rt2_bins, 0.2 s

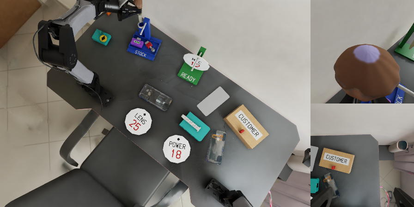R 278 -444 314, 47 1 -88, 1 -100 0, 92. L 392 430 190, 69 -57 -44, -64 -77 0, 19. Camera -6 7 952, 15 12 -98, 63 -78 0

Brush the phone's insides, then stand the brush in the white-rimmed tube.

0 128 128 128 128 128 128 0 129 128 121 126 126 129 252
